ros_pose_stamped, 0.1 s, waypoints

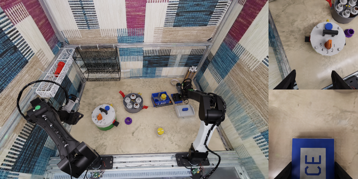R 477 -329 19, 49 9 -87, 15 -99 -1, 68. L 217 396 262, 52 -24 -82, -42 -91 0, 65. Camera -113 60 882, 63 -1 -78, -3 -100 -1
right_pose: {position: {x: 0.4774, y: -0.3286, z: 0.0191}, orientation: {x: -0.964, y: -0.074, z: -0.255, w: 0.025}}
right_gripper: {position: 0.0682}
left_pose: {position: {x: 0.2167, y: 0.3961, z: 0.2617}, orientation: {x: 0.932, y: -0.208, z: 0.291, w: 0.065}}
left_gripper: {position: 0.0654}

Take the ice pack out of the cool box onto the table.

right_pose: {position: {x: 0.4782, y: -0.3315, z: 0.0190}, orientation: {x: -0.961, y: -0.072, z: -0.265, w: 0.016}}
right_gripper: {position: 0.0540}
left_pose: {position: {x: 0.2165, y: 0.3958, z: 0.2613}, orientation: {x: 0.931, y: -0.212, z: 0.290, w: 0.065}}
left_gripper: {position: 0.0663}
